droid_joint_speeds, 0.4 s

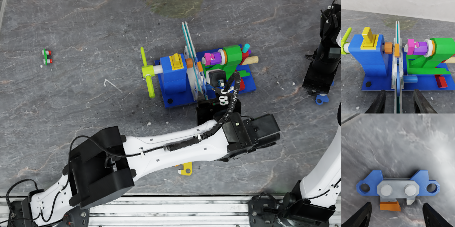R joints -13 122 88 -58 15 103, 366 -435 26, -11 -23 -97, -90 43 0, 73. L joints -72 131 107 -58 -59 -79, 285 -98 129, 84 17 -51, 21 -98 1, 40. Camera 3 6 815, 32 -1 -95, -1 -100 1

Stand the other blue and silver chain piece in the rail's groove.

[-0.01, 0.01, -0.03, 0.04, 0.00, 0.01, 0.29, 0.00, 0.00, 0.00, 0.00, 0.00, 0.00, 0.57]
